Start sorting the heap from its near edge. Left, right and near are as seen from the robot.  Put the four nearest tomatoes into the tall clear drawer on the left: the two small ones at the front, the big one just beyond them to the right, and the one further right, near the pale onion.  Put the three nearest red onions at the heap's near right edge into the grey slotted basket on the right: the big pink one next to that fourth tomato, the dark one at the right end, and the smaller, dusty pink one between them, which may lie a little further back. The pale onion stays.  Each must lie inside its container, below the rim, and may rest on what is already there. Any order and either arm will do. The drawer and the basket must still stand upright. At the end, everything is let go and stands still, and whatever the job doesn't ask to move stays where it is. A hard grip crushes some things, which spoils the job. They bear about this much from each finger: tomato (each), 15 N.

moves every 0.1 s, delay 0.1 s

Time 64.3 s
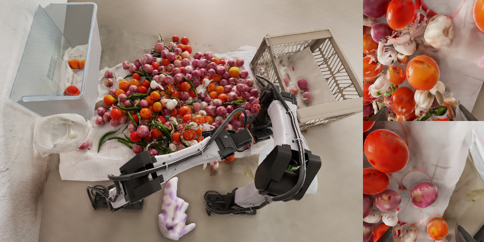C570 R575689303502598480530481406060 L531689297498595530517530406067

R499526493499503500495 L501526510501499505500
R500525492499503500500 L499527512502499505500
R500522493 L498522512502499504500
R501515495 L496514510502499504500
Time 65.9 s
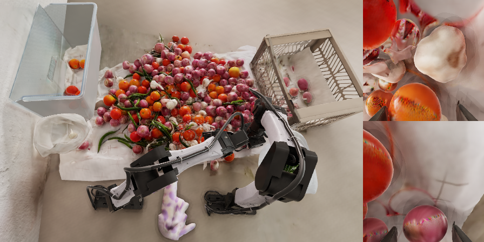C570 R575703300503598483527482405055 L533704300494595530515531406067

R501507498497500501500 L494503507
R500506498 L495502506
R500504499 L497502504
L499501502
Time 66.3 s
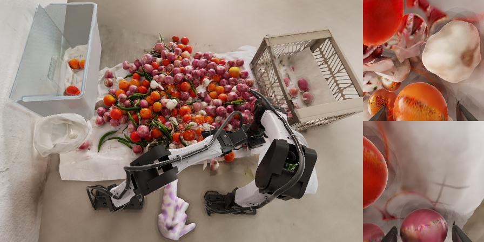C570 R575705299502598480526481405055 L531704302493595531516532406067

hold
hold
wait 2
R500500501500500500495 L501500500500500500495
R500501501500500500495 L501500500500500500495
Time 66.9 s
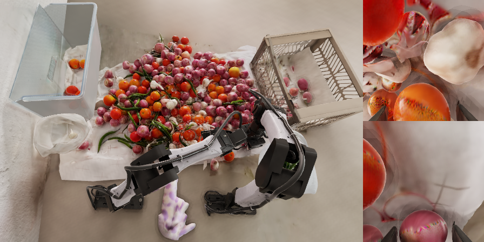C570 R575705299502598480526480406054 L531705302492595531516532407066

R500500501500500500495 L501500500500500500495
R500500501501500500495 L501499501500500500495
R500500501501500500495 L501499501500500500495
R500500501501500500495 L501499501500500500495
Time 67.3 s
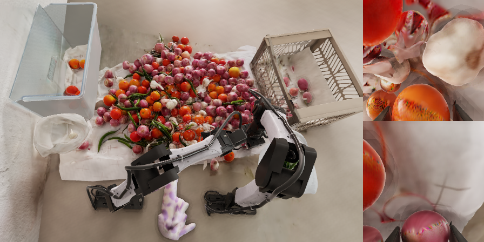C570 R575705299502598480526480406048 L531705302491595531516532407059

R500499501500500500495 L501498501500500499495
R500500501500500500508 L502497501500500499495
L502497500500500499495
L502497500500501499495
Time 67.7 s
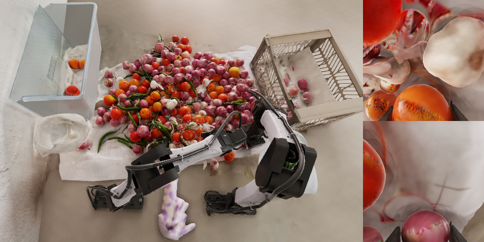C570 R575705299502598480526480406048 L531705302491595531516532407052

L502498500500501499495
L502498500
L502498500
L502498500
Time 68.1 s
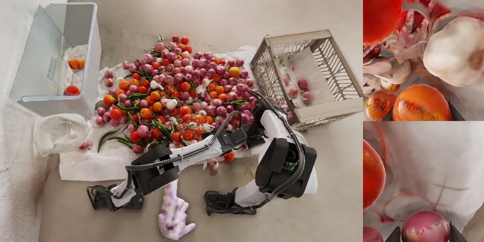C570 R575705299502598480526480406048 L531705302491595531516532407048

L502498500
L502498500
L501498500
L501498500
L501498500
L501498500
L501498499
L501498500
L501498500
L501498500
hold
L501498500
hold
L501498500
hold
R499492502 L501492500501500500495
R499484503 L501486500501500500495
R498474507 L500476500501500500495
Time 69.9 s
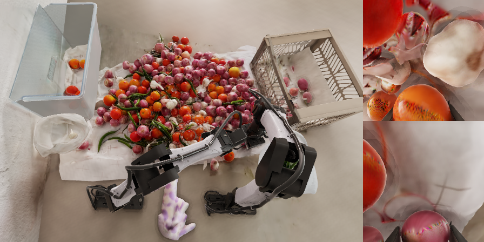C570 R575705299502598479526480406048 L531704302492595531515532406047

R497467506 L499468499501499500508
R497463506 L500460500
R497460505503501499500 L501455501
R497458503504501499500 L501456501
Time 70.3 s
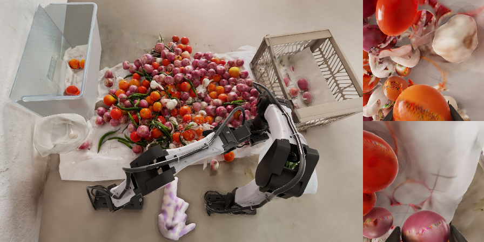C570 R576697301501597477526478406048 L531696302490595530515531406046

R496456503504501499500 L501459501
R496465503505500499500 L500473500
R496477503505500499500 L500486500
R495486499504500499500 L497496499
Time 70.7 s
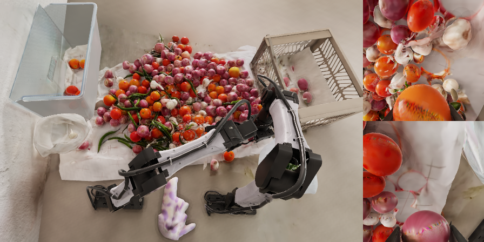C570 R576688302501597478526478406048 L532684303493595531516532406046

R495488498503500499500 L496497499
R495488498503500499500 L496497499
R495488498503500499500 L497497499
R496489498 L499497500
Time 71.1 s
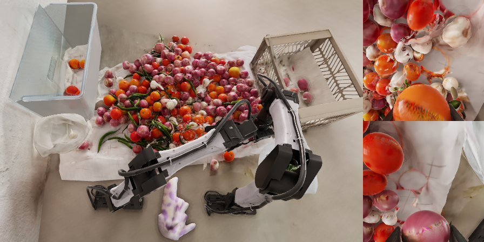C570 R576687302502598479526479406048 L532684302492595530515531406046

R498493499 L499497500
R499498500 L499497500
L500498501
hold
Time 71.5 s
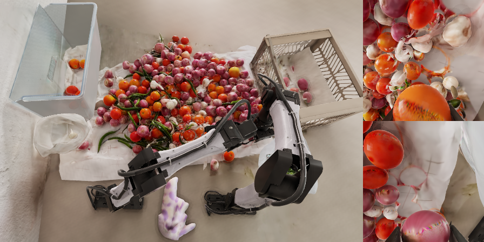C570 R575684302502598480526480405048 L532684302492595531516532406046

hold
hold
hold
hold
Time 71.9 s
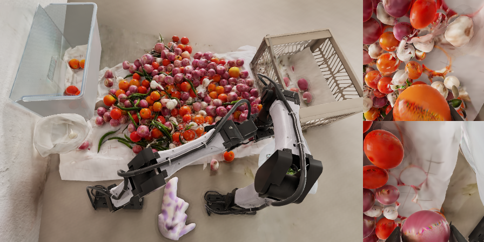C570 R575684302502598480525480405048 L531683303492595531516532407046

R500497502501499500500 L491496503498497500500
R500495504502498499500 L482492508497494499500
R501492506503496498500 L473485513497490497500
R502491507503495498500 L466482516496486495500
R503490506503495497500 L464484514495486495500
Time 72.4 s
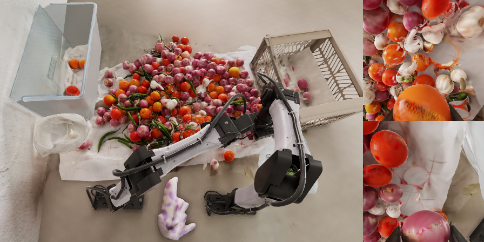C570 R575683303503598482526482405048 L526679306491595530523532408046

R504489507504494497500 L463490510494485496500
R505488507504494496500 L462494509493485497500
R505487508505494496500 L461495508493485497500
R506485509505494496500 L461494509493484495500
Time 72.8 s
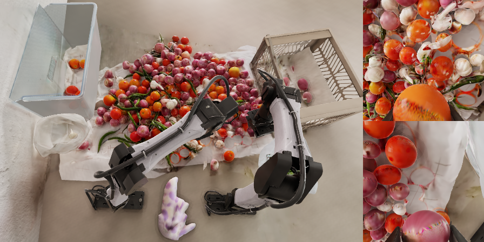C570 R575680306506599486529485405048 L514671312491596527539529413046

R507484509505494496500 L461493509494484494500
R508485509505494496500 L464493507494484494500
R509483510506494497500 L465494506495484494500
R510481512507494497500 L466494507495484494500
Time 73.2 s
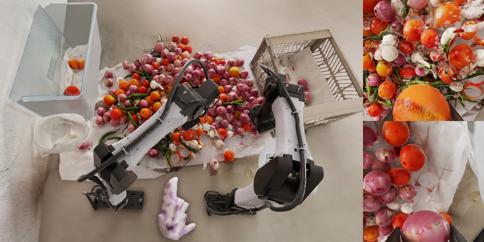C570 R576676309509599492532490406048 L501665318493597525556524421046

R511481512507495497500 L468496507496485494500
R513480513508495497500 L467495507497485493500
R515478514509496496500 L467493507497484492500
R516479513508497497500 L470495506497486493500
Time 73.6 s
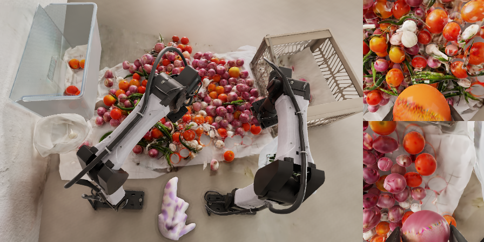C570 R578670314511599501536497407048 L490659323495597524571520432046

R518478513509498497500 L470495507498486493500
R520477515510498497500 L470494508499485492500
R518480513508498498500 L473494507499486492500
R519480516509499498500 L472492507500486491500
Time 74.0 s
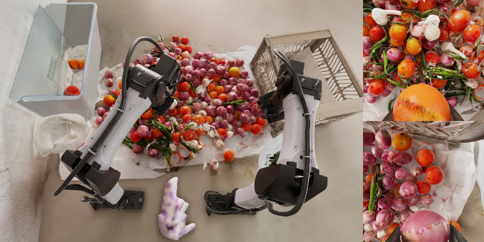C570 R582662319514598511537505407048 L478655327497597526583517446046

R520481518509499499500 L471490508501485491500
R519486516508499499500 L474491508501487491500
R520490519507499499500 L473489510502486491500
R521492521507499500500 L472487511503486491500
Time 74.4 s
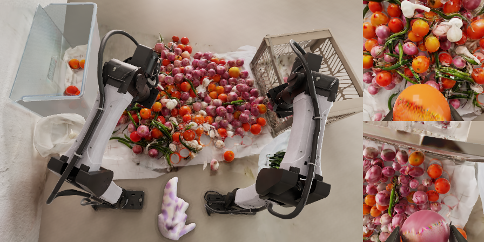C570 R587653323517596523537515408048 L467651330499596528591512461046

R521494521507499500500 L474488510503487491500
R523495521506500500500 L473487510504486491500
R524496522506500500500 L471486510505486491500
R523498521506500500500 L474487510505487491500
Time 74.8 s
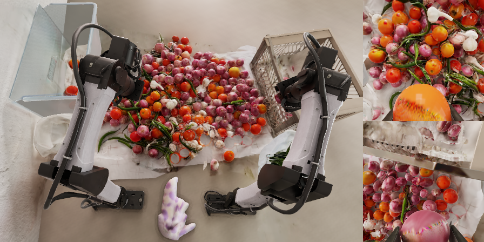C570 R593648328519593531536523410048 L456646334500594533597508478046

R525501521506500500500 L473486511506487491500
R526501523506500500500 L471485513507487491500
R526503522505500501500 L473487513506488492500
R527507522504501501500 L471486514507488492500
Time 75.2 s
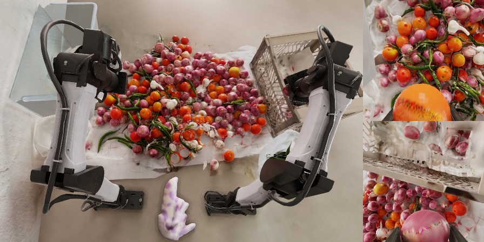C570 R600644334521590539534530411048 L444640337500592539600503495046

R528508523504501501500 L471487515508488491500
R528509522504501501500 L471490515507488491500
R528513522504501501500 L470491515507488492500
R528515522504501502500 L468491517507488492500
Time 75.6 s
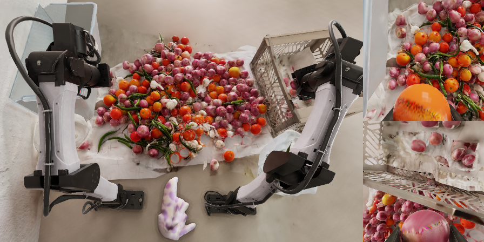C570 R607644340522587543532536412048 L432634340498588547599497511046

R527516521503500502500 L468494518507488492500
R526520520502500503500 L466498520506489491500
R525522520501500503500 L465504522505489491500
R524524520501500503500 L462506523505489491500
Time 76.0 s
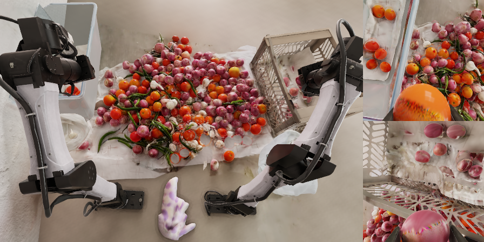C570 R614646345523586546529539413048 L420627342494583556596490525046

R522527519501501503500 L462512523504490490500
R521529517500501504500 L462516524503490489500
R520530516500501505500 L461520524502490489500
R517525512500501504500 L474519521501494491500
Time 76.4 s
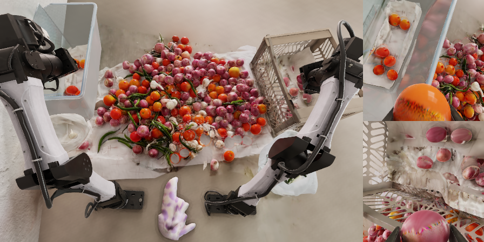C570 R619651350521586547528541413048 L406627347490579560591482538046

R516528511499501504500 L477526521499495490500
R516528513500501504500 L477532522499496489500
R517533514500501505500 L470539524498494487500
R515530510499501505500 L478536520497496489500
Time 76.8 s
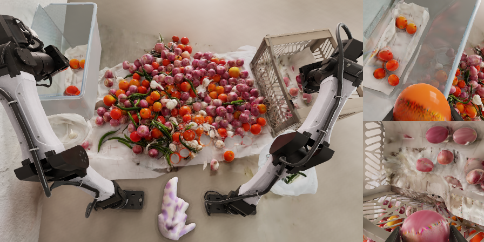C570 R621656353519586547526542413048 L397631351490579560585476546046

R514530509498501505500 L483540520496498489500
R513530509499501505500 L485541521497498489500
R513534509498501506500 L482547522496497488500
R512532506498501505500 L485543518496498489500
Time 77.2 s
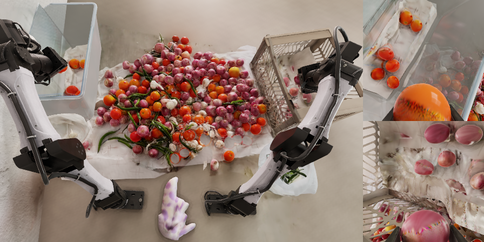C570 R624662356517587546525542413048 L391640354493582557581471552046

R511534506498501505500 L487547518495499489500
R510534505498500506500 L489547518496499489500
R510541505496500507500 L487552519495499489500
R510540504496500506500 L490546516495499490500
